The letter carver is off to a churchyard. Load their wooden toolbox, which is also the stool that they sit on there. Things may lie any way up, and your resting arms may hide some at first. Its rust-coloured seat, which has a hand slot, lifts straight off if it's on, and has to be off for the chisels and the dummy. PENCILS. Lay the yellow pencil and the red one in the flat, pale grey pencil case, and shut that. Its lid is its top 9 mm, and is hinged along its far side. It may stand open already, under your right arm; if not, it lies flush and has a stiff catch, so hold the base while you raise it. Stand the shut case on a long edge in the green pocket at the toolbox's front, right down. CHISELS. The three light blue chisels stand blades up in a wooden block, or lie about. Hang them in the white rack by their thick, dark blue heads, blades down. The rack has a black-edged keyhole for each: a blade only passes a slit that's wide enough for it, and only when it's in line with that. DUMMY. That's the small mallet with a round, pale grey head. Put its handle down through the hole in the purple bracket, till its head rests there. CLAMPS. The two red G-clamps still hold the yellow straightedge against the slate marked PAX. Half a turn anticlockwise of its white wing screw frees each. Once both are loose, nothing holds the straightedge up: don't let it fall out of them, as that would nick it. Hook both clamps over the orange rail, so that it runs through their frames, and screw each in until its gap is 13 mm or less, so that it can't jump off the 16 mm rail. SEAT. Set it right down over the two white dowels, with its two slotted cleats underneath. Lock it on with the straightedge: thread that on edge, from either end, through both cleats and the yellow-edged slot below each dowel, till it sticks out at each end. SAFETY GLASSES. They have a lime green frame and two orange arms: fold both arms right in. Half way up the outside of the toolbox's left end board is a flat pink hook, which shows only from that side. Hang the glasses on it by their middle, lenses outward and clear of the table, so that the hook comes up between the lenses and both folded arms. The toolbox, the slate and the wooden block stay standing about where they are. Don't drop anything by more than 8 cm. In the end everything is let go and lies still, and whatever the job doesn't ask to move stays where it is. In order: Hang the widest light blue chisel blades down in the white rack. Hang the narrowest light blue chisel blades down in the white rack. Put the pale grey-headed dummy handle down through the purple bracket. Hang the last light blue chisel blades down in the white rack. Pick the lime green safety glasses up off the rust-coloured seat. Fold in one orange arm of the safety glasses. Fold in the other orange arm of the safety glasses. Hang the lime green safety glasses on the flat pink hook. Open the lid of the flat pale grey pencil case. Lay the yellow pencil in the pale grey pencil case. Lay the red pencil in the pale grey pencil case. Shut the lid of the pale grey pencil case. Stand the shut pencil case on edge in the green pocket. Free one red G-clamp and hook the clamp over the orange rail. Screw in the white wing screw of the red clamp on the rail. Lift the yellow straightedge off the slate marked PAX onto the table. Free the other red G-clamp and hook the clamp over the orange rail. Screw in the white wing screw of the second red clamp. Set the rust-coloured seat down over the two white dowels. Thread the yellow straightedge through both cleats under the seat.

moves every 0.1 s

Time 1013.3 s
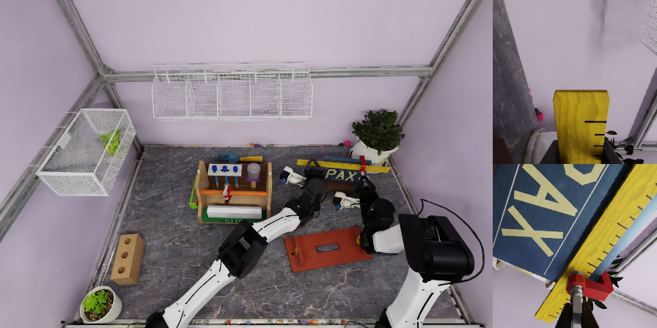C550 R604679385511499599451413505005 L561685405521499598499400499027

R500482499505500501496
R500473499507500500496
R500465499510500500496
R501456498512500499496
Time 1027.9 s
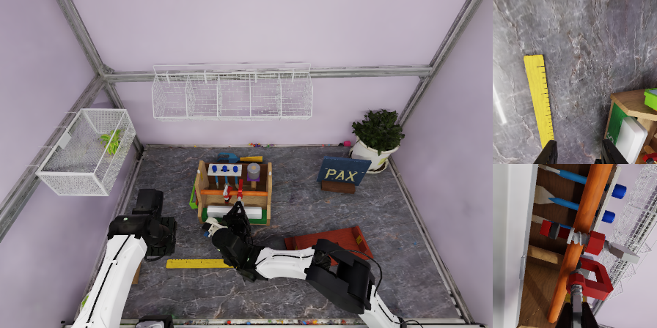C550 R492678361504508600473404509005 L440681328507595530501470595034

R504526496495498491496 L499473512509501499500
R503522497496498492496 L500474512510501499500
R500502500 L500476511509501499500
R499496500 L500478511508501499500
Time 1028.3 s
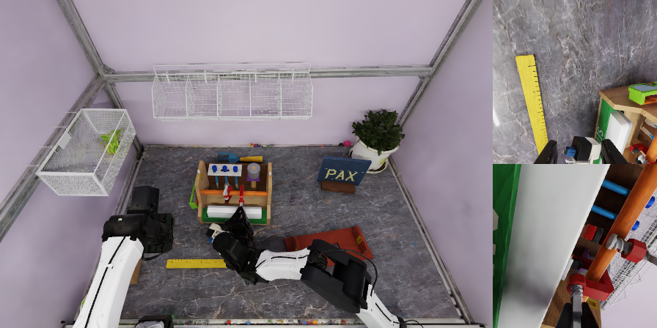C550 R493685360504512599466407513005 L439676329507593535501465594034

R499496500 L500479511508502499500
R499496500 L501480511508502499500
R499496500 L501480510508502499500
R499496500 L501480510508501499500
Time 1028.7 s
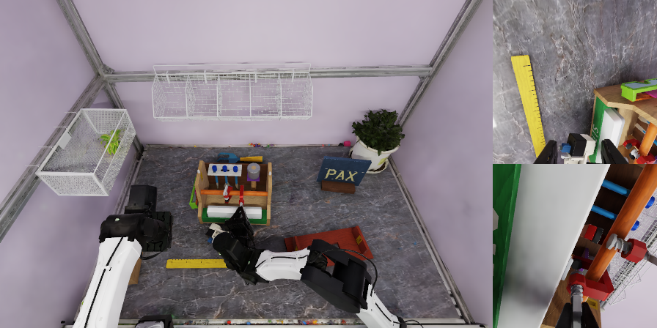C550 R493685360504512599466407513005 L439674330507592538501462592034

R499496500 L501482510507501499500
R499496500 L501485509506501499500
R499496500 L501487508505501499500
R499496500 L501488508505501499500
